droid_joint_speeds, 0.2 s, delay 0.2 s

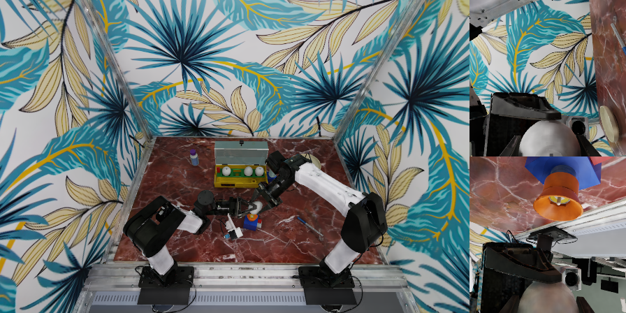R joints 32 97 81 -70 -48 82, 206 -31 186, -37 65 -66, -79 -60 -15, 46. L joints -37 97 25 76 55 100, 202 -24 183, -3 -100 5, 22 -5 -97, 44. Camera -106 55 889, 62 -1 -78, 0 -100 1

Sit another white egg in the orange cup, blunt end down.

[0.00, 0.00, 0.00, 0.00, 0.00, 0.00, 0.58, 0.00, 0.00, 0.00, 0.00, 0.00, 0.00, 0.57]
